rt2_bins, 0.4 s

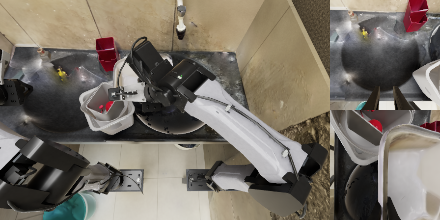R 249 67 240, 38 34 -86, 90 9 43, 7. L 253 426 265, 63 0 -77, 0 -100 1, 21. Camera -5 14 701, 40 -2 -92, -1 -100 2

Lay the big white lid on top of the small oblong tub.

0 116 156 141 127 128 150 255 128 128 128 128 128 128 194
